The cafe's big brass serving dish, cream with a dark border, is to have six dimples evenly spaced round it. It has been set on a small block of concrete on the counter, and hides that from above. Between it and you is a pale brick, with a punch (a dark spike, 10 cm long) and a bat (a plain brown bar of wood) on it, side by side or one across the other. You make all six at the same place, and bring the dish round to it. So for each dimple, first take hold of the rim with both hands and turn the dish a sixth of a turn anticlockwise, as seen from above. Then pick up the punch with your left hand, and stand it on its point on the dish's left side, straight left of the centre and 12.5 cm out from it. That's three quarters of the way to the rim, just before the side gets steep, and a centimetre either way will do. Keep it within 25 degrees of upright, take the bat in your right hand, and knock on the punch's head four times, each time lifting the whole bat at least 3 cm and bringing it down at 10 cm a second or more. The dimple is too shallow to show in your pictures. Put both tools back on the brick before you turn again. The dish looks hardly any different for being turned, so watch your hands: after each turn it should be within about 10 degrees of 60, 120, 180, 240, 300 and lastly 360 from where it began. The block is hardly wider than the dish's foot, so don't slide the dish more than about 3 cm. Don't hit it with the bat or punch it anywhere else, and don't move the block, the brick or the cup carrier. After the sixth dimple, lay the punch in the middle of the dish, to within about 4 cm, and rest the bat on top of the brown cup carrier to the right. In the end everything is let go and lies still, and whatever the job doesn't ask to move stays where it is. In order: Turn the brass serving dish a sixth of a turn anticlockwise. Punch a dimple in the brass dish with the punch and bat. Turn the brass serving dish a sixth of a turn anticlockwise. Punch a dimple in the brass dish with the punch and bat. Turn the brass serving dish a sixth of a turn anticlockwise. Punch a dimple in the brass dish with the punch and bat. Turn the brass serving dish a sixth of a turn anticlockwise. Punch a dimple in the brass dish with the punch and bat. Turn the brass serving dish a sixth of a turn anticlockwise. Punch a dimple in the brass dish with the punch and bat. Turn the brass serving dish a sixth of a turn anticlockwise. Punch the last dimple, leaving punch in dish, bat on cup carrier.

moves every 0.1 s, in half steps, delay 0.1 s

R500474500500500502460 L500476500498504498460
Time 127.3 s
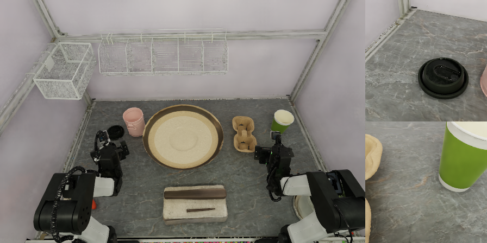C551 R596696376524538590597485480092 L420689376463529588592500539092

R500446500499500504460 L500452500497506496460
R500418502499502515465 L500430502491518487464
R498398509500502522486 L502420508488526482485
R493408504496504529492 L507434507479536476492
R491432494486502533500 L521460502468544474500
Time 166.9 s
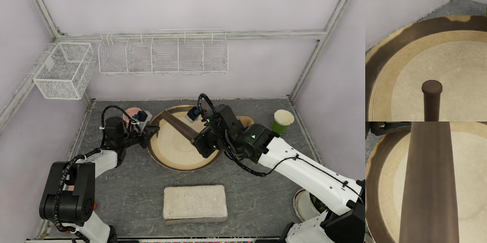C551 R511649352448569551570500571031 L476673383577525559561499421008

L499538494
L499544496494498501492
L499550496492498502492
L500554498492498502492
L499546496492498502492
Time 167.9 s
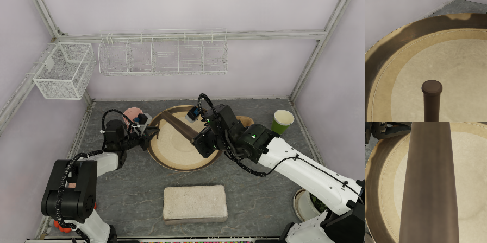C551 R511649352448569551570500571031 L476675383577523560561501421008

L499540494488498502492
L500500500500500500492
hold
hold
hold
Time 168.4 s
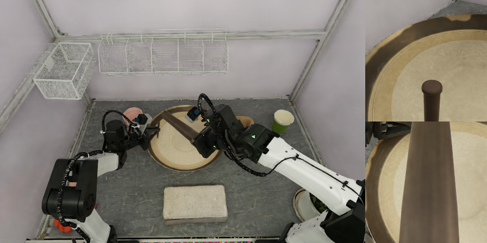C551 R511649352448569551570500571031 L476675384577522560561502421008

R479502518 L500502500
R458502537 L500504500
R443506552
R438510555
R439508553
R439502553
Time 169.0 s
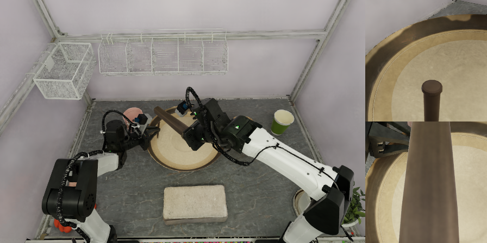C551 R501651362449570550570500571031 L476675384577522560561502421008

R460510535
R480520514
R498550500
R500576498
R503598495
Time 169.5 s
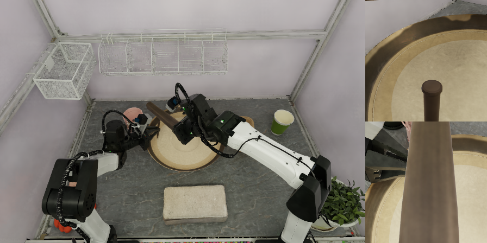C551 R495655367448569551570500571031 L476675384577522560561502421008

R503566495
R502492498505500505490
R509456492
R510426490
R508404490
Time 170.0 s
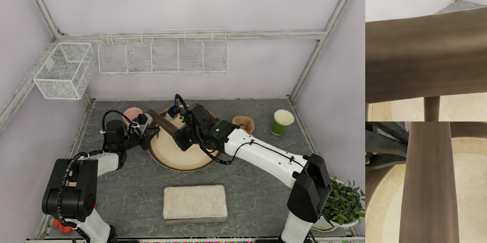C551 R495661367448568551570500571031 L476675384577522560561502421008

R510450490
R513518485493500493490
R515592485487500486490
R515618485487500486490
R510610490495500495490
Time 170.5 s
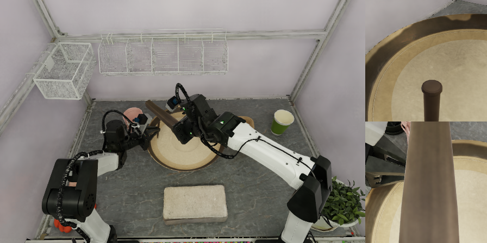C551 R496658366449570550570500571031 L476675384577522560561502421008

R504566497
R500494500505500505490
R507456495
R511452492
R509432492
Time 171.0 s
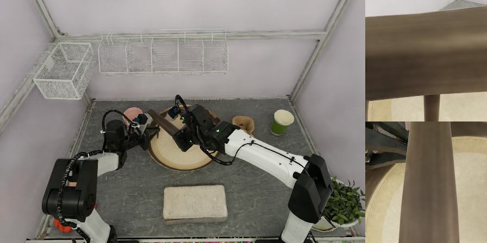C551 R495659367447567552570500571031 L476675384577522560561502421008

R510436490
R514460487493500493490
R512506487493500493490
R514560487490500490490
R514600487487500488490
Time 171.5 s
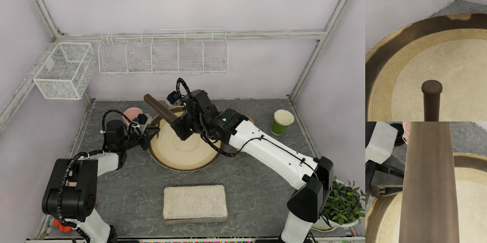C551 R495649367446565553570500571031 L476675384577522560561502421008

R510608490492500491490
R505596495
R500558500
R502496500505500505490
R509460492
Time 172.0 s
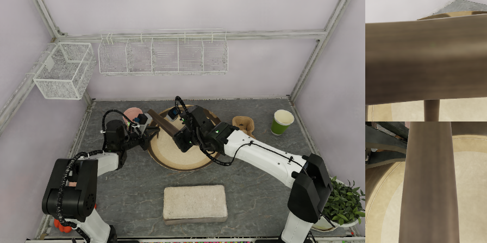C551 R495665367448568552570500571031 L476675384577522560562501421008

R512454489
R511428492
R512424489
R514444487495500495490
R512498487493500493490
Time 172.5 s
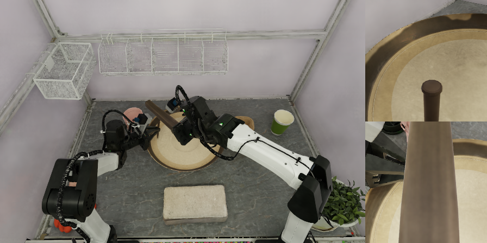C551 R494651368446565553570500571031 L476675384577522560561502421008

R514562487489500488490
R513610485487500486490
R512620487490500490490
R505602495
R498560500
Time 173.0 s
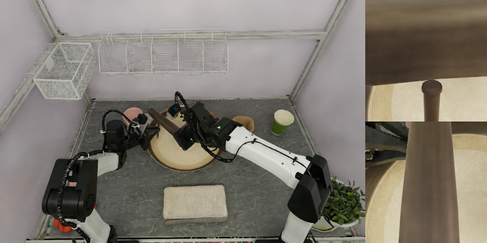C551 R496665366450571550570500571031 L476675384577522560561501421008

R500508500505500505490
R509488492
R512472489
R512472489
R510466490
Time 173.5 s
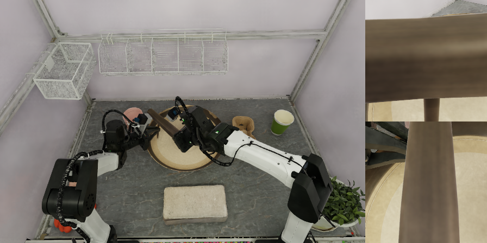C551 R495663367448568552570500571031 L476675384577522560561502421008

R512472489
R512474489
R512476489
R510478490
R510482490
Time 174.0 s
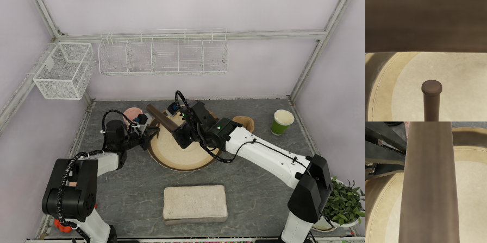C551 R495658367447567552570500571031 L476675384577522560561502421008

R510482490
R510488490
R510494490
R508502490495500495490
R509504492495500497490
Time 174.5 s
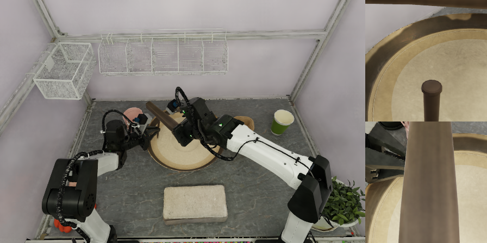C551 R495656367448568552570500571031 L476675384577522560561502421008

R507502493
R507504493
R507504495
R507504495
R505500497
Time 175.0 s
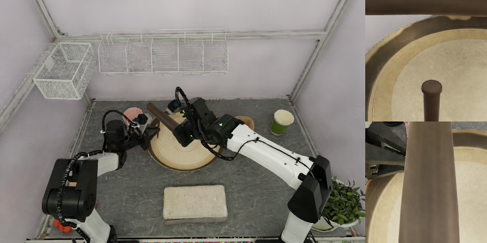C551 R496656366448569551570500571031 L476675384577522560561502421008

R504498497
hold
hold
hold
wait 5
R521500482
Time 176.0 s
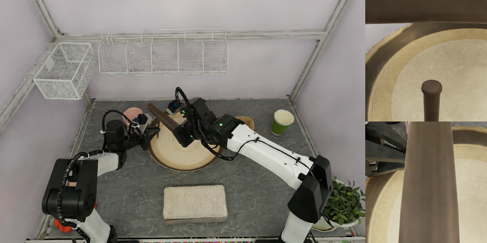C551 R496656366449569551570500571031 L476675384577522560561502421008

R539504462
R553506449
R551498449
R545496452505500505490
R542502453505500503490
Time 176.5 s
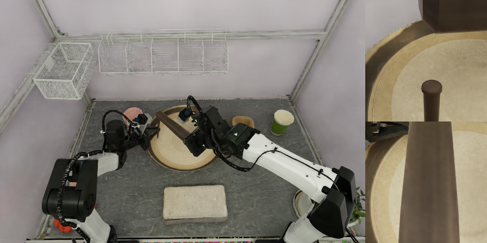C551 R508657355450571550571500571031 L476675384577522560561502421008

R537508452 L500474500
R537512452502496502490 L500446500
R537514450502492502490 L500422498
R537516450502488500490 L502396500502500502492
R534518446502484498490 L509380486506504511492
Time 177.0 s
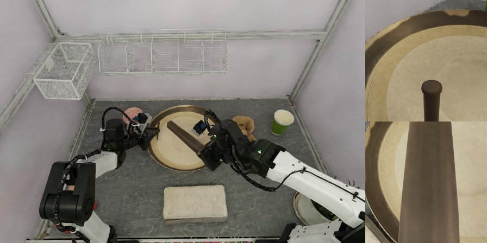C551 R518658344448570550570501572031 L475675382576529558562494422008

R531522443499480496490 L515366473512506518492
R535530438499478494490 L521376453513508524492
R536536434496476491490 L528400435509510527492
R537540431494476489490 L529430429504510530492
R537540431494476489490 L524444428502508530492
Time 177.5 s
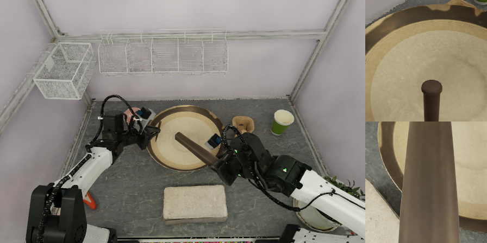C551 R527659332443568546563500578031 L479665371573546551559495420008

R537544429494476489490 L523446432504508530492
R537546429494474489490 L521442433507508527492
R533556432491474487490 L522444436509508527492
R530566437491474487490 L523446440509506525492
R522582449491474485490 L524450444509506525492
